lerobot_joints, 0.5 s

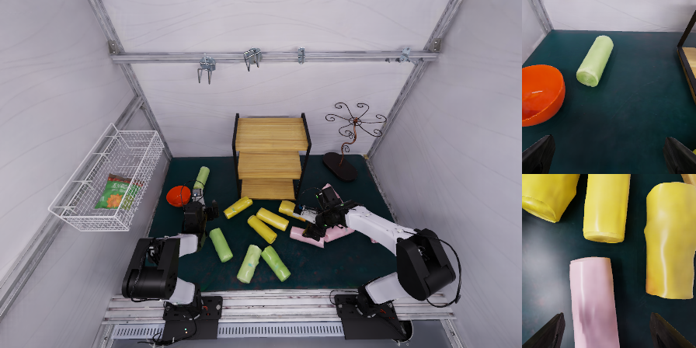R joints 23 86 51 -35 -17 -40, 275 -133 78, 21 40 -89, 91 -41 3, 77. L joints -2 85 23 37 -7 -3, 383 317 98, 90 11 -42, 11 -99 -3, 92. Camera -133 60 892, 65 0 -76, -1 -100 -1
{"right_j1.pos": 23.3, "right_j2.pos": 85.5, "right_j3.pos": 51.4, "right_j4.pos": -34.9, "right_j5.pos": -16.7, "right_j6.pos": -40.0, "right_grip.pos": 84, "left_j1.pos": -1.6, "left_j2.pos": 84.9, "left_j3.pos": 23.0, "left_j4.pos": 36.7, "left_j5.pos": -7.4, "left_j6.pos": -2.5, "left_grip.pos": 100}

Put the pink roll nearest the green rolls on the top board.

{"right_j1.pos": 25.4, "right_j2.pos": 87.8, "right_j3.pos": 54.2, "right_j4.pos": -39.7, "right_j5.pos": -17.3, "right_j6.pos": -42.7, "right_grip.pos": 83, "left_j1.pos": -1.6, "left_j2.pos": 84.9, "left_j3.pos": 23.0, "left_j4.pos": 36.7, "left_j5.pos": -7.4, "left_j6.pos": -2.5, "left_grip.pos": 100}
